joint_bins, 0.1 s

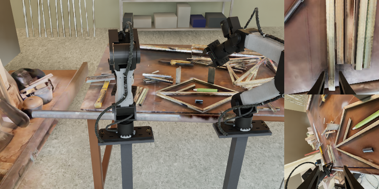R joints 15 43 43 -41 -14 69, 231 -126 208, 65 42 -63, -44 -47 -77, 46. L joints 1 69 26 -29 7 19, 221 216 17, 31 -11 -94, -33 -94 0, 27. Camera -933 259 710, 87 -8 -49, -10 -100 0

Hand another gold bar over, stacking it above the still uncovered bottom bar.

128 128 128 128 128 128 126 128 128 128 128 128 129 63
